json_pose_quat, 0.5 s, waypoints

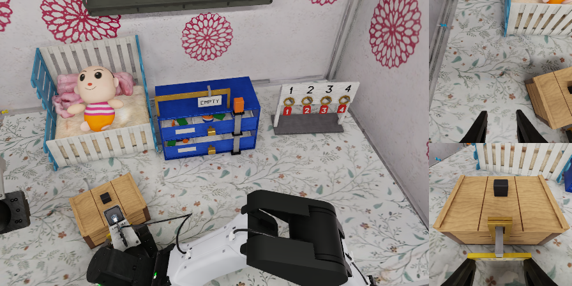R 237 144 57, 81 32 -48, 36 -93 -1, 57. L 280 332 159, 61 5 -79, 10 -100 1, 35. Camera -119 2 745, 65 -12 -76, -18 -98 0
{"right": {"position": [0.237, 0.144, 0.057], "rotation": [0.099, -0.847, -0.157, -0.499], "gripper": 0.057}, "left": {"position": [0.280, 0.332, 0.159], "rotation": [0.010, -0.945, -0.048, -0.323], "gripper": 0.035}}

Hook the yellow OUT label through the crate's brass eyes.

{"right": {"position": [0.236, 0.140, 0.054], "rotation": [0.092, -0.849, -0.159, -0.496], "gripper": 0.044}, "left": {"rotation": [0.010, -0.945, -0.048, -0.324], "gripper": 0.036}}
